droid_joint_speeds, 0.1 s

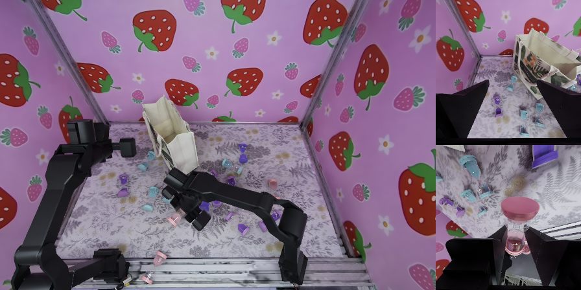R joints 62 106 86 -49 -11 102, 173 88 123, 0 39 -92, -61 -73 -31, 25. L joints 1 69 76 -44 0 0, 353 311 310, 80 2 -60, 2 -100 0, 86. Camera -116 -43 872, 63 -1 -78, -1 -100 0

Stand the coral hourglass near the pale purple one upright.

[-0.40, -1.06, -0.90, 0.19, 0.18, -0.73, 1.00, 0.00, 0.00, 0.00, 0.00, 0.00, 0.00, 0.00]
